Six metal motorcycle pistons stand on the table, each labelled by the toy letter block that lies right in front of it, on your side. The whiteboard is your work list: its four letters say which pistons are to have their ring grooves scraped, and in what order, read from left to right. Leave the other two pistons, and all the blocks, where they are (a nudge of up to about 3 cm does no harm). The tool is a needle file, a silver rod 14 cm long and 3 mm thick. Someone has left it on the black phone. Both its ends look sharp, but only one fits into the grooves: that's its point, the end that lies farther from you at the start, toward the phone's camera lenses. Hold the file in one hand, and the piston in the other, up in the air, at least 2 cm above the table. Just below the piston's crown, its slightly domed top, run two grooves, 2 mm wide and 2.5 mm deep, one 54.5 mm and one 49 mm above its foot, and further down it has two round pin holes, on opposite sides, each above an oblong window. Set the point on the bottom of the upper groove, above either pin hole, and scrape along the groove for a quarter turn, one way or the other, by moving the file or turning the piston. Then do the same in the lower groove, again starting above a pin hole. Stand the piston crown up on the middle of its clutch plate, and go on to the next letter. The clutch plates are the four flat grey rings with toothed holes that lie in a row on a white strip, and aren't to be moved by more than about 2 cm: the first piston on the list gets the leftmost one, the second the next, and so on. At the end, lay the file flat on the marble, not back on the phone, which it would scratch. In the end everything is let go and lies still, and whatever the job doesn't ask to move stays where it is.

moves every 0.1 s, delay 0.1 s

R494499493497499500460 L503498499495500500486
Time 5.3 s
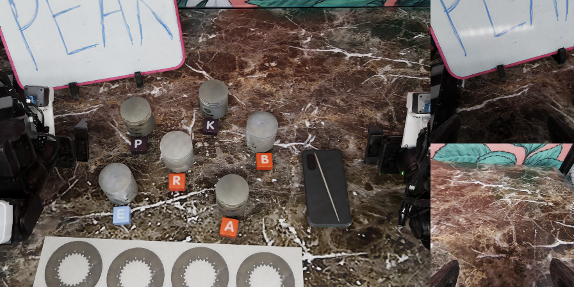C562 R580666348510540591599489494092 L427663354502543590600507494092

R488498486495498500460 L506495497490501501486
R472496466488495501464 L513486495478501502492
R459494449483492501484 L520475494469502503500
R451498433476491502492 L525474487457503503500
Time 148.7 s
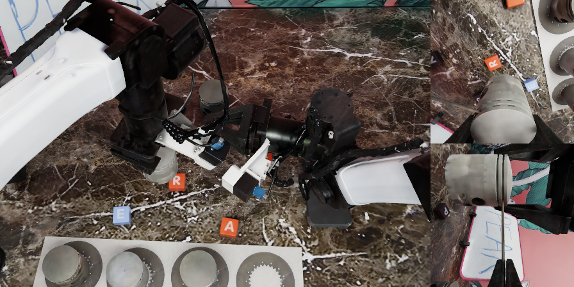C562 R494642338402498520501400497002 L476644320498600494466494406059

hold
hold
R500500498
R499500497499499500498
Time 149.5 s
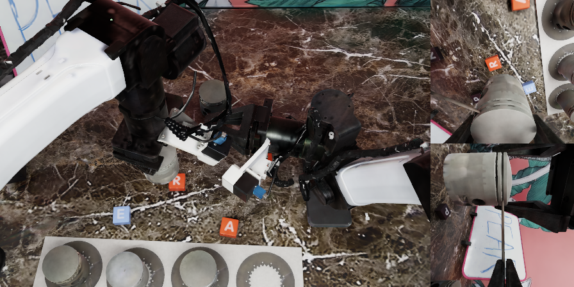C562 R494642338402498522502400499002 L476644320500600493482493402059

R498499496 L500500501501436501490
R498499496 L499500502501431501490
R498499495500497500498 L498500503501429502490
R498499495 L497500503502428502490
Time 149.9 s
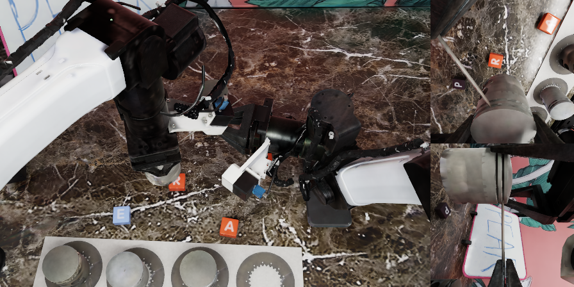C562 R494642338402498522502400500002 L478644319503600493543492410059

R498499496 L497500504502427502490
R498499497 L497500505502427503490
R498499497 L498500505503435503490
R498499498 L498500506503443503490
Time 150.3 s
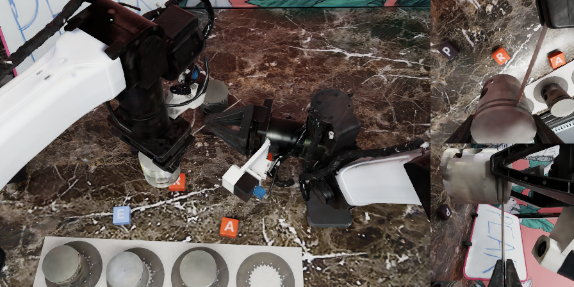C562 R494642337402499520501400500002 L478644319504600494590494457059

R500498500 L498500507504461502490
R501499502 L497500507504476502490
R501499502 L498500508504488502490
R501499502 L498500508504494502490
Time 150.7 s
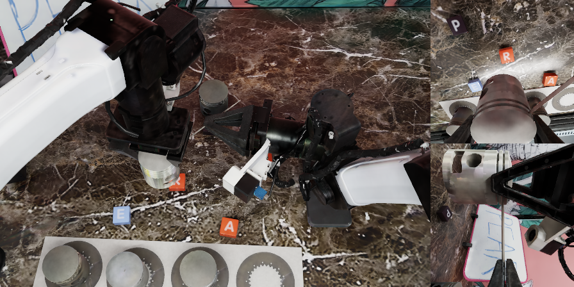C562 R494642337402499520501400500002 L479644319504600495599495487059

R501498502 L498500508505496502490
R501499502 L498500508505498502490
R501499502 L498500507504499501490
R501498502 L498500507504500501490
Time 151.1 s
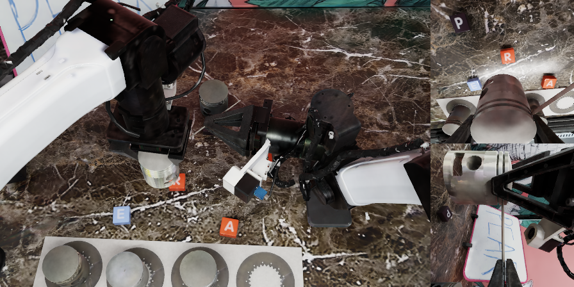C562 R494642337402499520501400500002 L478644320504600496599496490059

R501498502 L499500505503500501490
R500499502 L500499503
R500499502
R500498502
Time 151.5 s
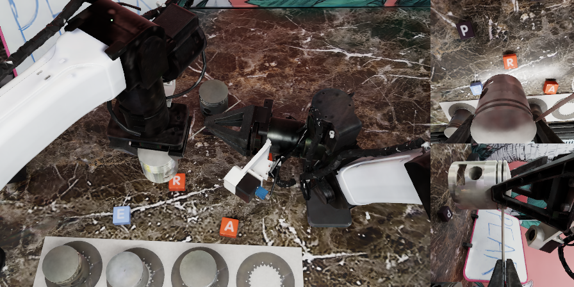C562 R494642337402499519501400500002 L478644322503600500599497490059

R500498502 L500499498
R500499502 L500499498
R500499502 L500499498
R500498502 L500499498
R500498502 L500499498
R500499502
R500499502
R500499502
R507499508501504501498
R514499515501506501498
R514499514501506501498
R511499511501505501498 L499499497
R508499509506504499498 L497499496498515501490
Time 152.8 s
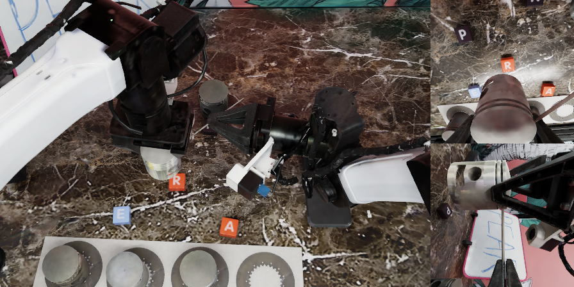C562 R495642338402498520501400500002 L479644323505600501599495490059

R506500508511504498498 L495499495498530502490
R506500508510504498498 L495499495499552502490
R506502507506504498498 L496500496499569502490
R507503507503504499498 L496500496500580502490
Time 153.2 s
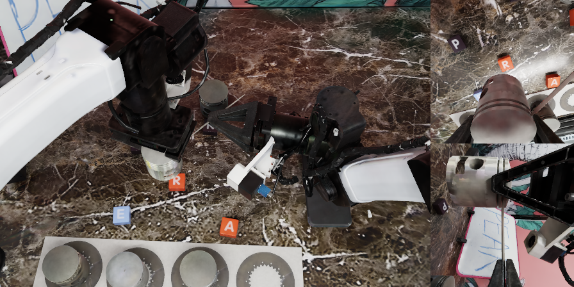C562 R495641339402498520501400491002 L479644322505600499589495454059

R507504507501504499498 L496500496500586502490
R507505506500504499498 L496500496500588502490
R506505506499504499498 L496500497500590502490
R504505504499503499498 L496500497500580502490
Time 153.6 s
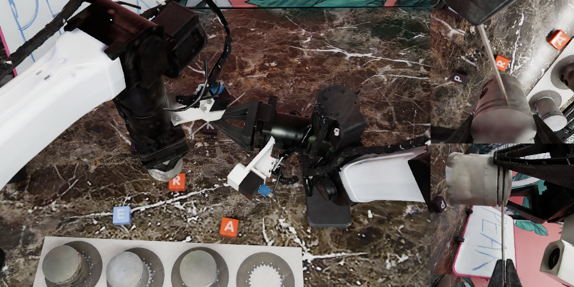C562 R496640339402497520501401489002 L478644321503600496527495404059

R502505502 L496500496500571502490
R499506499499500499498 L496500496499548502490
R497506497 L496500496499530502490
R497506496 L496500497499516502490
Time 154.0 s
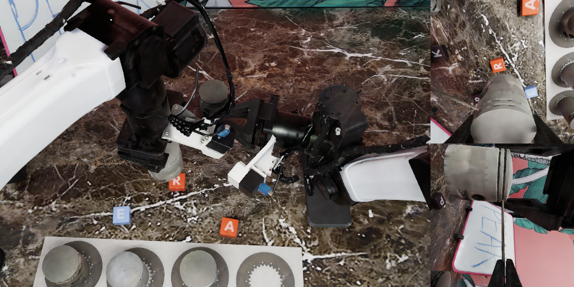C562 R496640340402497521501401488002 L478644321501600495474496404059

R498506497 L496500496499509502490
R499506498 L496500497499505502490
R499506498 L496500497499503502490
R499506498 L496500497
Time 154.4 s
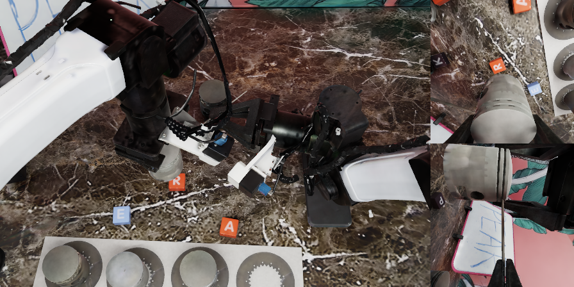C562 R496640340402497521501401488002 L478644321501600495467496406059

R499506498 L496500497
R499506498 L496500497
R499506498 L497500498
R499506498 L498500499
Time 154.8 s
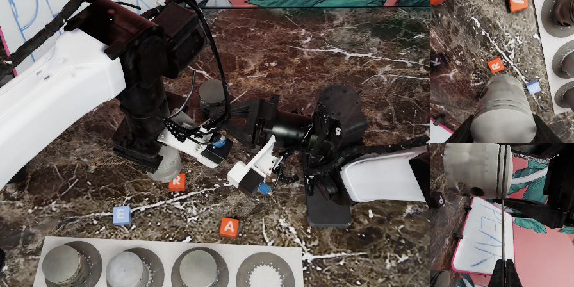C562 R496640340402497522500401488002 L477644321500600495466495406059

R499506498
R499505498
R500504499
R500503500
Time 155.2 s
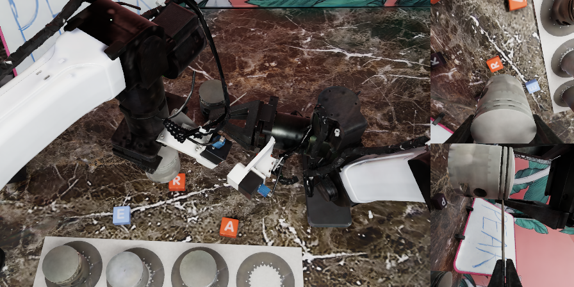C562 R496641340402498522500401489002 L476644321499600495466495406059

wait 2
R498501498501499499498
R495501496503498499498
R493501494503498499498
R492500492502497499498
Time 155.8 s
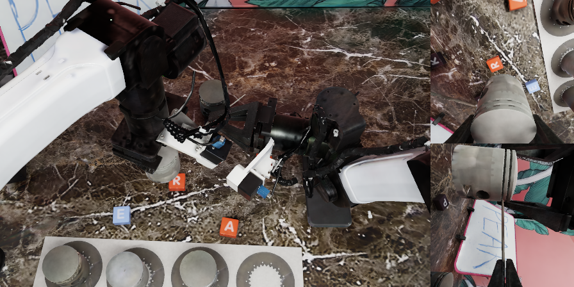C562 R495642339402498520499401488002 L476644321499600495466495406059

R495500495504498499498
R498500498506499499498
R499500498505499499498
R499500499504499499498
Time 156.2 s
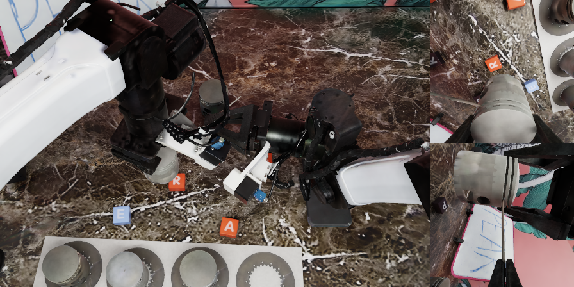C562 R494641338402498519499401484002 L476644320499600494466494406059

R499500499497499500498 L502500501
R499501499491499502498
R499501499491500502498
R499500499493500501498
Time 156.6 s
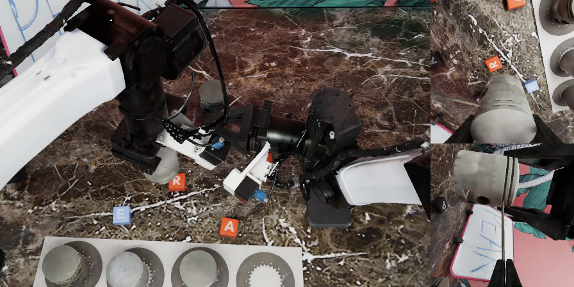C562 R494642338402498519499401487002 L476644320499600494466494406059

R500499500498500500498
R501499501502500500498
R501498501
hold
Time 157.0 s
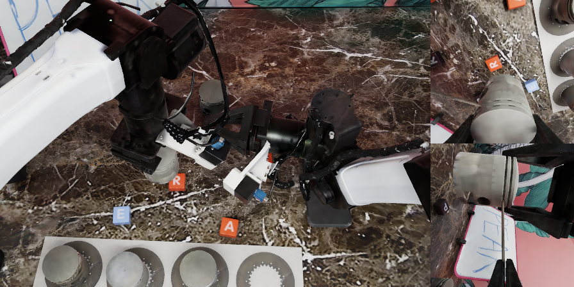C562 R494642338402499520499401488002 L476644320499600494466494406059

hold
hold
R500499499
R499499498499499500498
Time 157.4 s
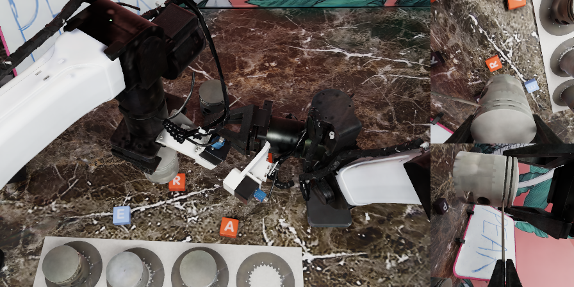C562 R494642338402498520499401487002 L476644320499600494466494406059

L500500500500488500490
L500500500500477500490
L500500500500460500490
L500500500500448500490
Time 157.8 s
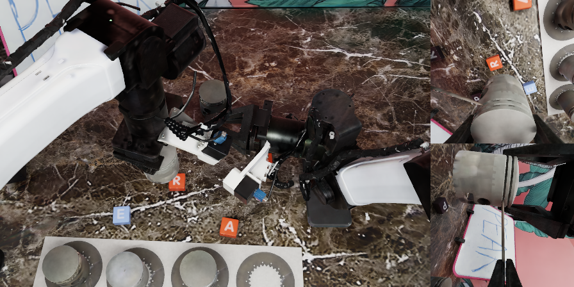C562 R494642338402498520499401487002 L476644320499600495483494402059

L500500500500439500490
R499499498 L500500500500435500490
R499499498 L500500500500433500490
R499499498 L500500500500432500490
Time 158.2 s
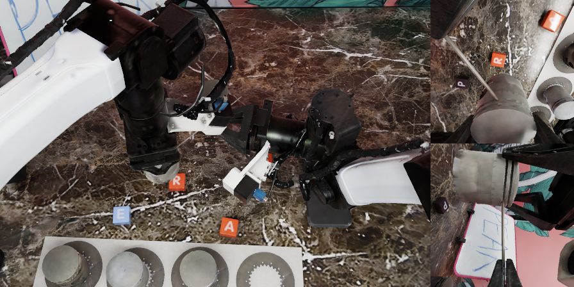C562 R494642338402499520499401488002 L477644320502600495541495409059

R499499499 L500500500500431500490
R499498499 L500499501500430500490
R499498499 L500499501500438500490
R499498499 L500499501501446501490
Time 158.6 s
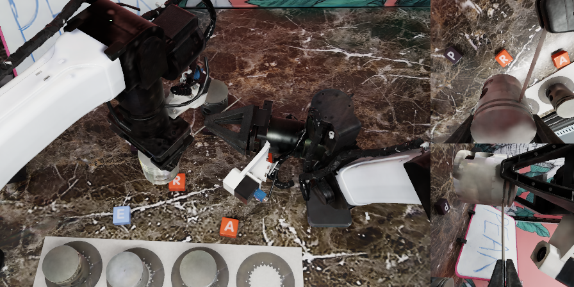C562 R494642338402499520499401489002 L478644320503600497588495452059

R500498501 L500499502501463501490
R502498502502501500498 L499499503501478501490
R502498502 L499499503501489501490
R502498502 L499499503501494501490
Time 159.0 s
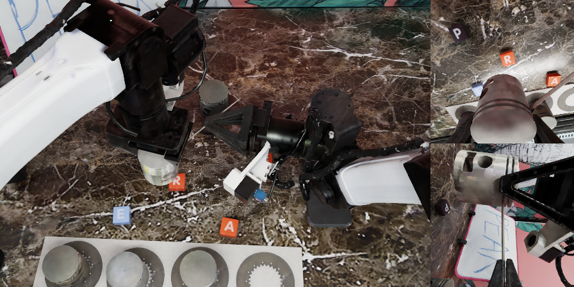C562 R494642338402499519499401489002 L478644320504600497598496479059

R502498502 L500499503502497501490
R502498502 L499499503
R502498502 L499499503
R502498502 L499499503
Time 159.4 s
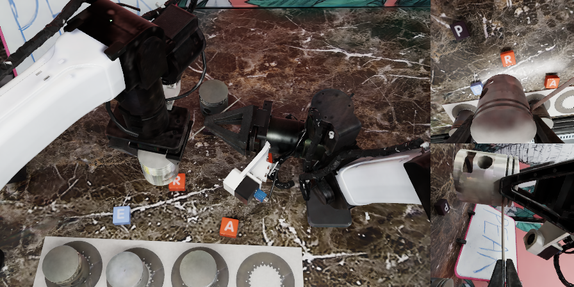C562 R494642338402499519499401488002 L478644320504600498598496483059

R501498502 L499499503
R501499502 L499499503
R501499502 L500499502
R501499501
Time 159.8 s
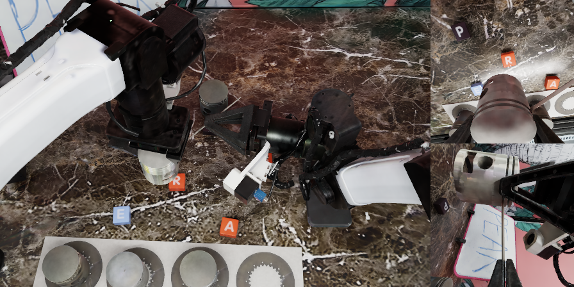C562 R494642338402499520499401488002 L478644321503600498598496483059

hold
hold
hold
hold
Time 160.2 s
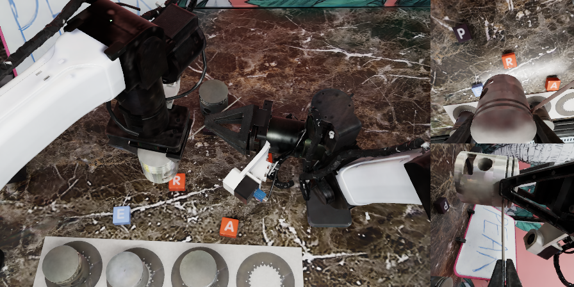C562 R494642338402499520499401488002 L478644321503600499598497483059

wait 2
R507499505498502501498
R513499510497503501498
R530500523491509501498
R545501534486513502498
R554505539473517501498 L504501493
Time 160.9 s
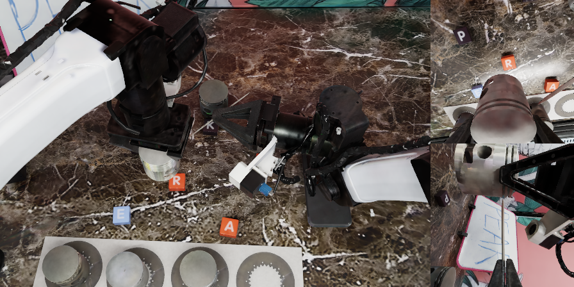C562 R502642344404499528499400493002 L478644322504600500598497482059

R555509537462517501498 L510501488
R546513529454517501498 L524501474
R538516524449517501498 L535501462
R532520519447519501498 L545501451
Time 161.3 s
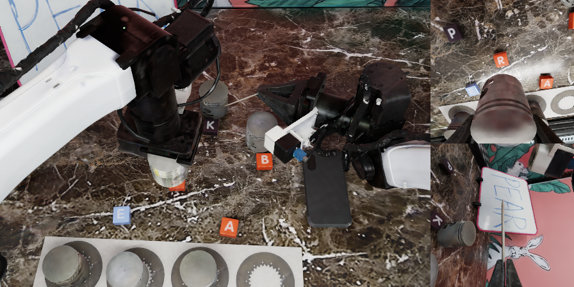C562 R519643354411511544502404528002 L486643316504600501598496479059

R531525516445522500498 L548503446498496501490
R532528514445526500498 L549504445498494501490
R533529512446529501498 L549505447498493501490
R534529511449533502498 L550510450497492502490
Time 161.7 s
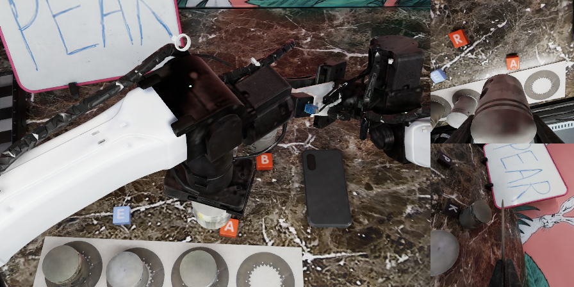C562 R528648357422534552514428568002 L504641297507600502597494475059

R536527510451537502498 L549519451496492504490
R537524511455540503498 L538539460496492506490
R537522513458543503498 L528554469497492506490
R538524513462546504498 L514561484498493505490
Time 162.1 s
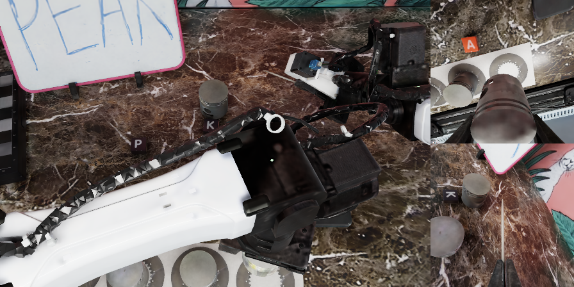C562 R537652360440556558543462582002 L519646281507600501597493476059

R538528514465549504498 L506564495498494505490
R539535514468551505498 L502556501499495504490
R540539514471553505498 L503547502499496502490
R537543513477551504498 L502536503499497502490
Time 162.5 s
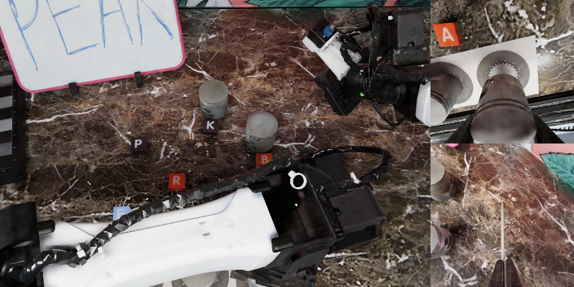C562 R547657363466572560579487560002 L521660279505600500598495480059

R534545513483549504498 L500530503499498503490
R525545511489537503498 L497525501499498504490
R517544510494526502498 L494523500498498505490
R509537509498515501498 L492521500498498506490
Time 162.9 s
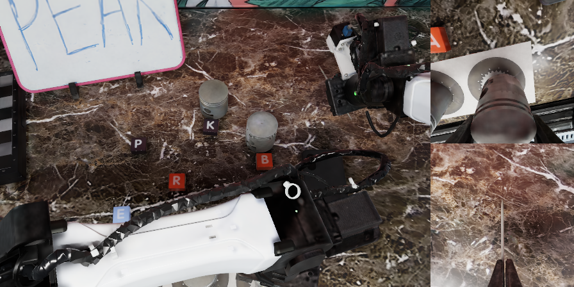C562 R555669366487580558596496526002 L523663279508600501598492480059

R504534506499508500498 L492520500498498506490
R501526506500504500498 L491519499498498506490
R499520505 L491520499498498506490
R498515505 L491517499498499506490
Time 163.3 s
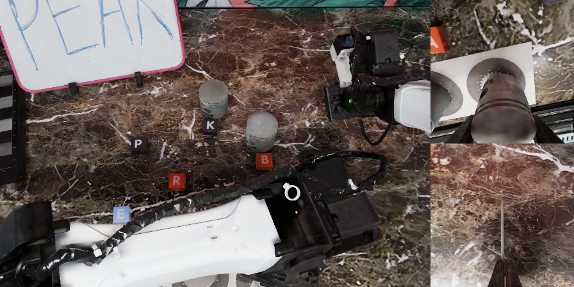C562 R556675366490581558598497521002 L522665279506600500598494481059

R498514504 L494511500499499504490
R498514503 L497503502
R499514502 L498501502
R499514501 L498501502
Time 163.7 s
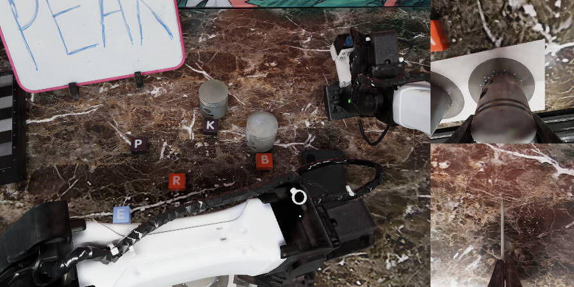C562 R556675367490580560598497520002 L521667279504600500598496481059

R498514501 L498501502
R498512500 L498501501
R498507500 L498500501
L498500501
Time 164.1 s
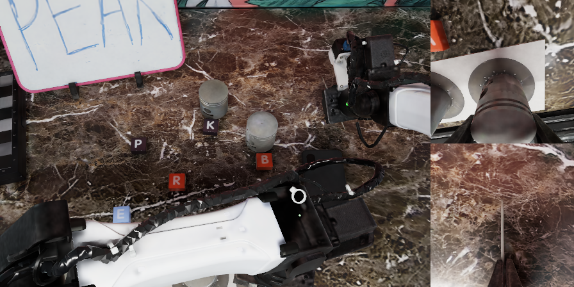C562 R556679367491581558598497520002 L521667279504600499598496481059

L498501501
L498501501
hold
hold
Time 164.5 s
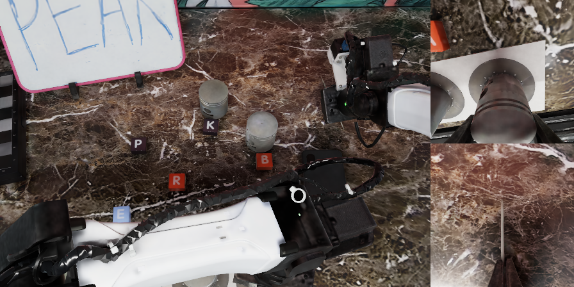C562 R556679367491580559598497520002 L521667279504600499598496482059

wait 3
R500504499 L498503501
R500508499 L498506502
R500507500 L498506501
R500505501 L498506501
R500503500500500500526 L498506501500500501517
R501503499499500500526 L498506501500500501517
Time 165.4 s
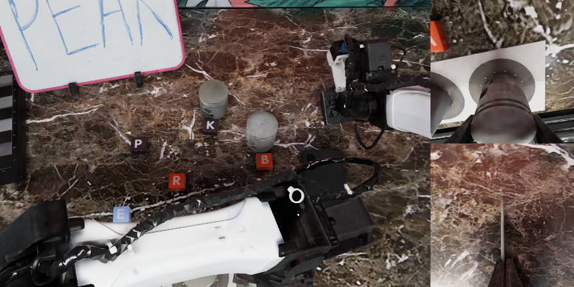C562 R556680367491580559598497520009 L521667279504600500598496482059

R500503499499500500518 L498506501500500501515
R500504498 L504500500
R500503498 L506497499
R500503498 L506497498
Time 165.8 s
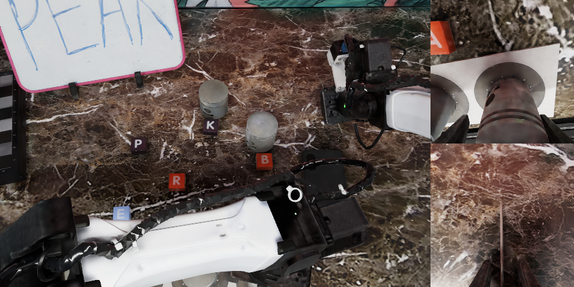C562 R556680368491580559598496519027 L519670280501600500598498483074

R501503498 L505497498
R501503499 L505497498
R500503499 L504485499
R501503499 L504473500
R501490497 L502456499
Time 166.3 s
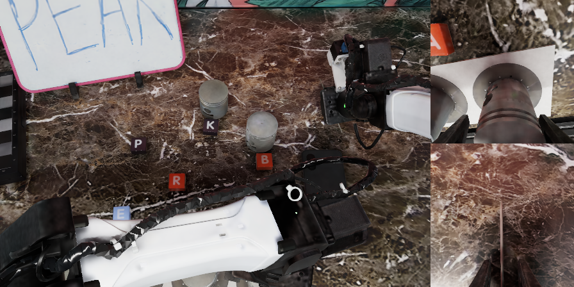C562 R556680368491580560598496519027 L521667281504600500598497483074

R501477495 L497446498
R501458491 L492453496498501502500
R500439488 L488464494498501504500
R500434492 L485482493497501505500
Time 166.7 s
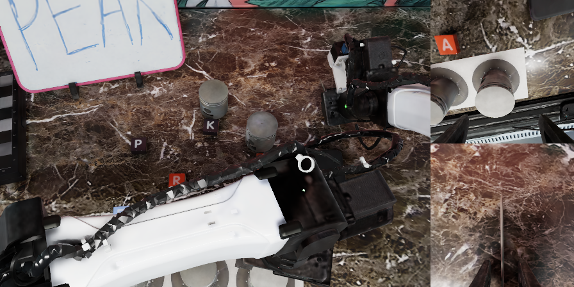C562 R556677363492584554598497520027 L524652282507600502598493483074

R498435499506500501500 L487491493497500505500
R498453501506500501500 L491496494498500504500
R499470500504500501500 L494497495
R499477501504500501500 L497497496
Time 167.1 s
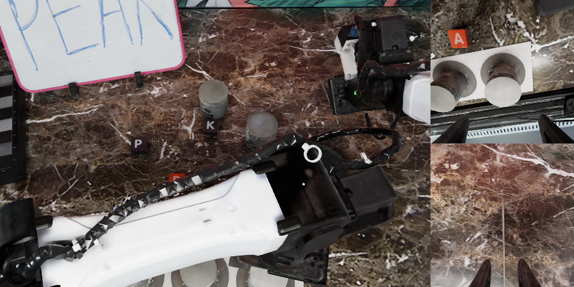C562 R556667362492583555598497520027 L521651281504600501598497483074

R499475504505500501500 L498497496
R499475506506500501500 L498497497
R498474507507500501500 L499498497
R498474507507500501500 L500500497
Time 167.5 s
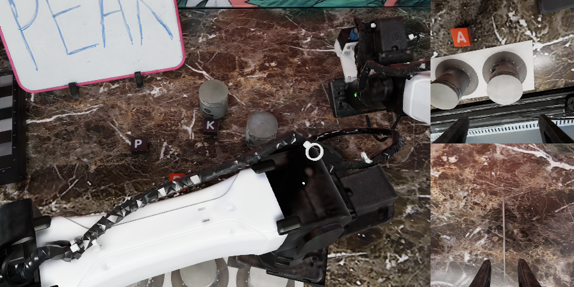C562 R556667362492584554598497520027 L520650281502600500598498483074

R498478507506500501500 L500500498
R499487505504500500500
R500498502
R500504499
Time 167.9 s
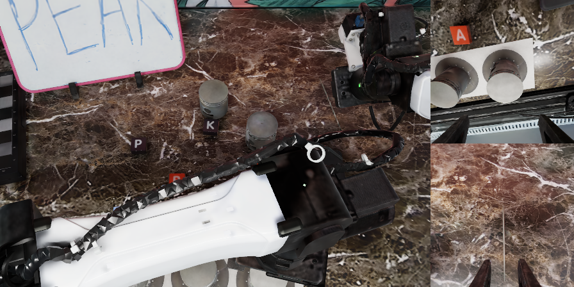C562 R556660364491580559598496520027 L520650280502600500598498482074

R500504499
R500504499
R500504499
R500504499
R500504499
R500504499
R501504499
R501504500
R501504499
R501504499
R501504499
R500503500
R500502500
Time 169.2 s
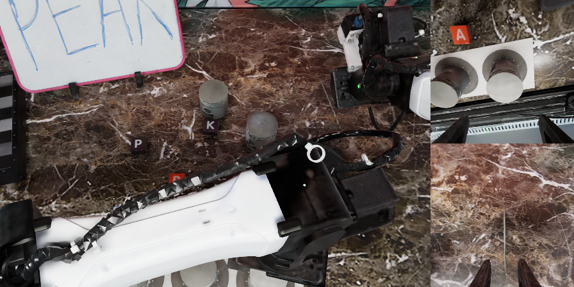C562 R556661364491580559598496520027 L520650280502600500598498482074

R500502500
hold
hold
hold
hold
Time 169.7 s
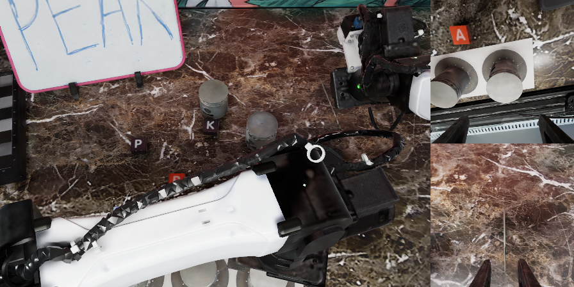C562 R556661364491580559598496520027 L520650280503600500598497482074

done
